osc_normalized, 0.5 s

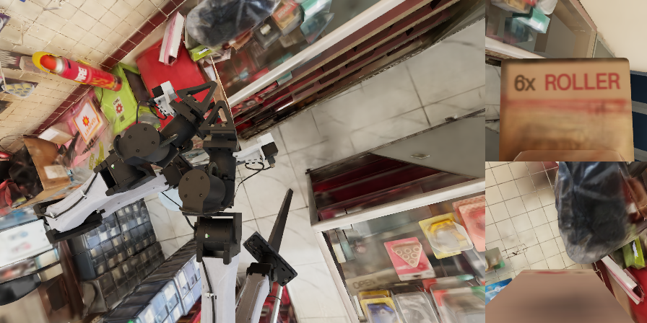R 333 134 270, 66 67 -35, -41 -8 -91, 92. L 351 190 270, 90 9 -43, 43 4 90, 64. Camera 403 -31 669, -28 17 -95, 63 -71 -31

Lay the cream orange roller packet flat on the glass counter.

[-0.001, 0.005, 0.007, 0.000, -0.004, -0.005, -0.57, 0.000, 0.000, 0.000, 0.000, 0.000, 0.000, -0.16]
